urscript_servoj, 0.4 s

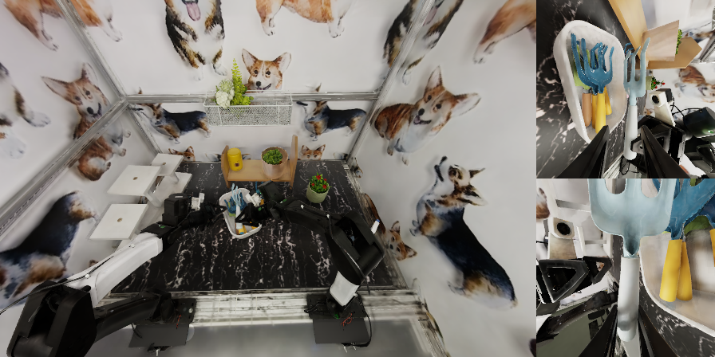R joints 34 100 64 -13 -47 48, 278 46 140, -5 85 -53, 6 -53 -85, 23. L joints -14 72 37 0 32 -61, 311 123 157, 52 -70 -49, 18 -47 86, 39. Camera -50 -55 790, 65 -2 -76, -3 -100 0
servoj([0.6008, 1.7472, 1.1246, -0.2190, -0.8172, 0.8416]) # right
rq_move(188) # right
servoj([-0.2498, 1.2601, 0.6527, -0.0074, 0.5661, -1.0644]) # left
rq_move(144) # left

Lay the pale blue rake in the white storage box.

servoj([0.6139, 1.7838, 1.0042, 0.2559, -1.0078, 1.0711]) # right
rq_move(255) # right
servoj([-0.1945, 1.1901, 0.5242, 0.2194, 0.6596, -1.1575]) # left
rq_move(142) # left
